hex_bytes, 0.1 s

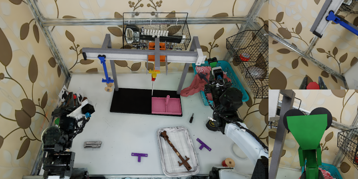R 360 544 529, 4 -14 99, 95 -31 -8, 14. L -254 501 372, 0 -21 98, 49 85 18, 14. Camera 881, -2 78 62, 100 2 0

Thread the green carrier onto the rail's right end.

8067ED8097FD80382DFFF800800800800800800FFF
